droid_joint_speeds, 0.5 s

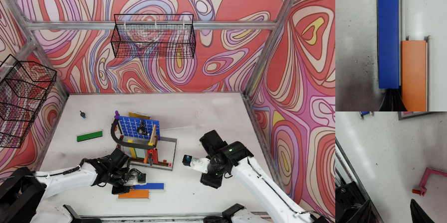R joints 27 61 53 -74 -4 -43, 154 -215 141, 11 14 -98, 94 -35 5, 53. L joints -40 81 33 -25 18 49, 158 97 15, 1 -42 -91, -100 2 -1, 0. Camera -120 -59 872, 64 -1 -77, -1 -100 0

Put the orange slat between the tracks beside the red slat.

[0.00, 0.00, 0.00, 0.00, 0.00, 0.00, 0.36, -0.17, 0.14, 0.04, 0.28, 0.06, -0.20, 1.00]
